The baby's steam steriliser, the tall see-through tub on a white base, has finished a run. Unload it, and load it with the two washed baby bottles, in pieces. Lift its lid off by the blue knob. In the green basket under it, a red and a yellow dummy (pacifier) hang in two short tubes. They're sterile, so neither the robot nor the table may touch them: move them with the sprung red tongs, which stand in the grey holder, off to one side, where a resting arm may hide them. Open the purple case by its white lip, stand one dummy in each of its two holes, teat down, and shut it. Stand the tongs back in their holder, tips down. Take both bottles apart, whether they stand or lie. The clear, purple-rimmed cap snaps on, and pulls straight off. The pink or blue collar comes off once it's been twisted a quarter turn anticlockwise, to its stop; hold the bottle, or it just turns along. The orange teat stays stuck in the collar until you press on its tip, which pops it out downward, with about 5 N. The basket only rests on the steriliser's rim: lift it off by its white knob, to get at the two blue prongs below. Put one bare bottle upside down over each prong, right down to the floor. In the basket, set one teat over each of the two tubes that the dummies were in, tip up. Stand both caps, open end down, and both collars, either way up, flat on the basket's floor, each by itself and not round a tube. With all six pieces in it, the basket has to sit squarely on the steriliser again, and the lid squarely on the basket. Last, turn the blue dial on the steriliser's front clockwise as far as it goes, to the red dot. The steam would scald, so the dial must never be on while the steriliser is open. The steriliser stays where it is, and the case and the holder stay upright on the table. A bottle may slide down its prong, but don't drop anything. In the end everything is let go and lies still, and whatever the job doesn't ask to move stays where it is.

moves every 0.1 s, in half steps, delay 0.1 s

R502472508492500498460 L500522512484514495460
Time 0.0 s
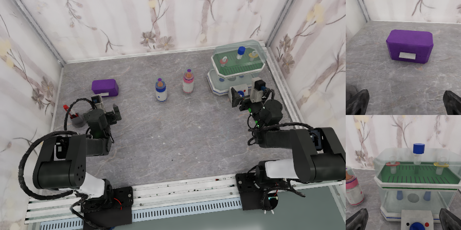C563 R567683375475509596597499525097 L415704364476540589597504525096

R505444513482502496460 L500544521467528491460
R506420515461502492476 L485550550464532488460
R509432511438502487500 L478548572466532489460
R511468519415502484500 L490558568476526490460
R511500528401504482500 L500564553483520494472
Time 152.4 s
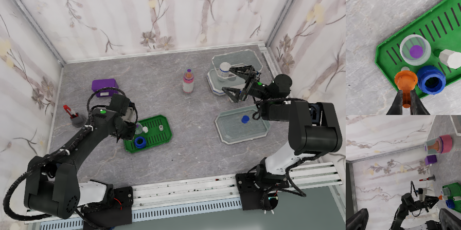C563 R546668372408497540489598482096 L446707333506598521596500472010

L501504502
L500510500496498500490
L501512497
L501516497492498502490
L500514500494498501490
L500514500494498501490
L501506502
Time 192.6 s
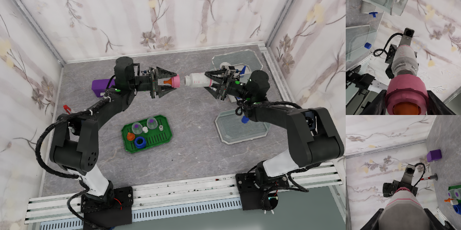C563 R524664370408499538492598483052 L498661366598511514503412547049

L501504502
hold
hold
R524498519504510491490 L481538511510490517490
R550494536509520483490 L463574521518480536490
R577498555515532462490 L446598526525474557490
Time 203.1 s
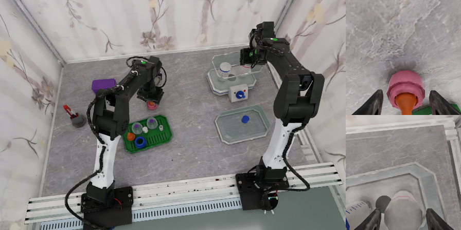C563 R581690416500585553600500501062 L468717378501600502594500465060

R500470491 L498474497
R501472493 L498476497
R501474493 L497482495
R501476493 L497484495
R501478493 L497490495
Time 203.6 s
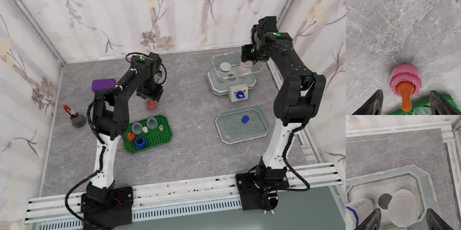C563 R581685416500585552600500501062 L468713378500600501594500465060

R502478495 L499492498
R500484496 L499494498
R501488497 L500494500
R501494497 L500496500
R501492497
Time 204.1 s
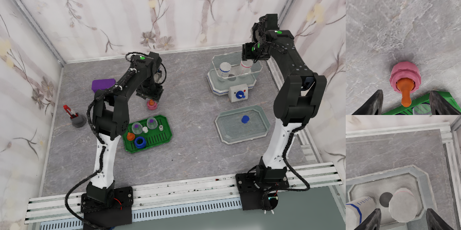C563 R581683415500586552600500501062 L468712377500600501594500465060

R502492499
R502492499
R500494500
R502496499
hold
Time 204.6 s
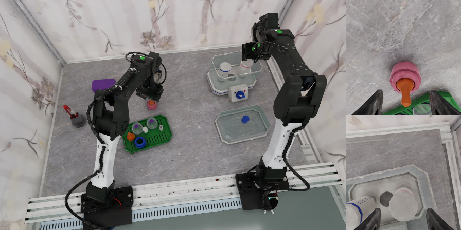C563 R581683415500586552600500501062 L468712377500600500594500465060

hold
hold
hold
L500498500500500500460
L500498500500500500460
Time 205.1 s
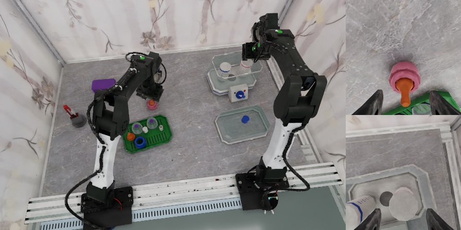C563 R581683415500586551600500501062 L468712377501600500594499465041

L500498500500500500465
L500498500500500500486
L498498501500500500495
hold
hold
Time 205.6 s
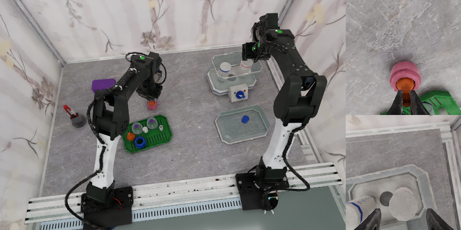C563 R581683415500586551600500501062 L468712377501600500594499465010

hold
L501508502
L500516504503500501490
L499524503
L496532497498500501490
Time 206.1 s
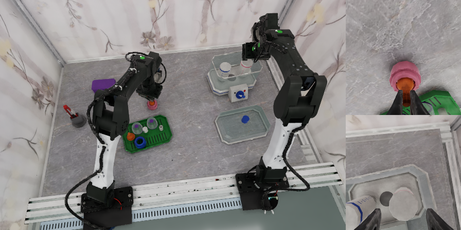C563 R581683415500586551600500501062 L469712377501600501594499465010

L494528497
L495524496
L495522496
L497522495
L497520495498500501540
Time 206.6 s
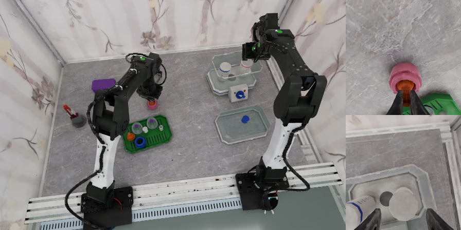C563 R581683415500586551600500501062 L469713377501600501594499465010

L497520495498500501540
L498514497498500501540
L498506501500500500513
L499502503502500499507
hold
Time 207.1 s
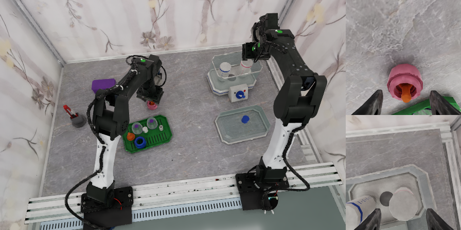C563 R581683415500586551600500501062 L468716377501600500594499465061

hold
hold
L500506500
L500512500
L500516500
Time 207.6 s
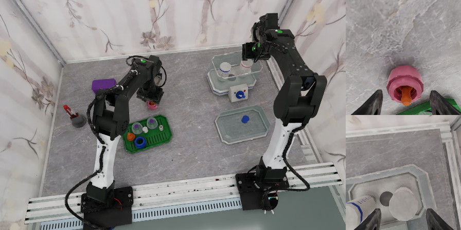C563 R581683415500586551600500501062 L468717377501600500594499465061

L500516500
L501518502
L501520502
L501514502
L501512502
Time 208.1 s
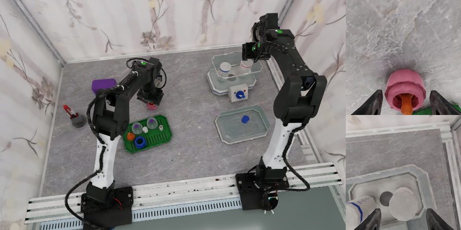C563 R581683415500586551600500501062 L468719377501600500594499465061

L501508502
L502508499
L499508498
L501508497
L501506497
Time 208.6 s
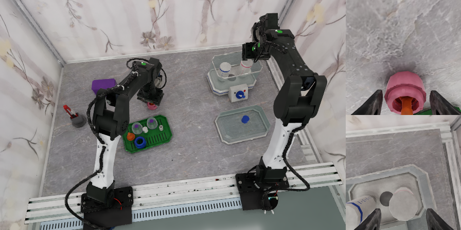C563 R581683415500586551600500501062 L468720377501600501594499465061

L499506498
L499504498
L501504497
hold
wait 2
L500500500498500501477
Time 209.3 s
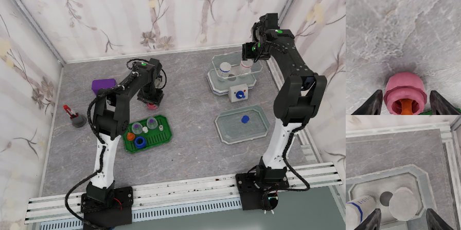C563 R581683415500586551600500501062 L468720377501600500594499465061

L500500500498500501477
L500500500498500501487
L501498502501500502490
L499500503501500502490
L499500503501500502490
L497480504
L498462501
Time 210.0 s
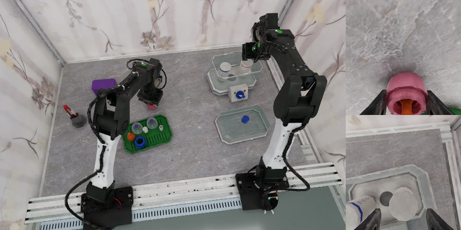C563 R581683415500586551600500501062 L468721377501600500594499465049

L498442501
L497426499
L493400492498498501490
L490378483
L491374459497484502490
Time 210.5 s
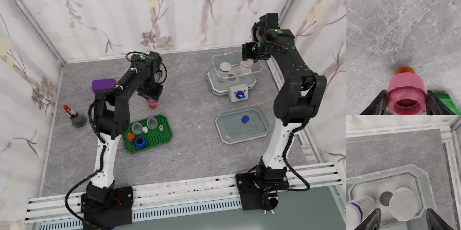C563 R581683415500586551600500501062 L469707379502600502594499465049

L492386433497470502490
L491412395496450500490
L494414375503436498490
L497418360507428496490
L502424368511426496490
